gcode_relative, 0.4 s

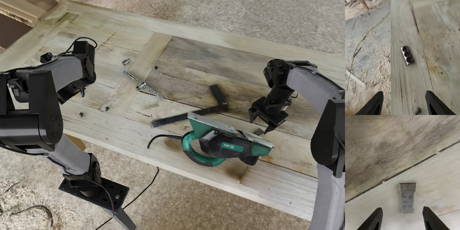R 389 -144 42, -10 6 -99, -53 -85 0, 57. L 225 545 132, -6 78 -62, 97 -9 -21, 62. Camera -118 -1 705, 55 20 -81, 34 -94 0

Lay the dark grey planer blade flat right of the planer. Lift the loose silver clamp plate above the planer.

T1 G91 G1 X-0.1 Y-0.1 Z-0.5 A0.0 B0.0 C0.0 S56.3
T2 G91 G1 X3.0 Y48.8 Z-13.5 A-0.3 B-4.9 C8.6 S62.5
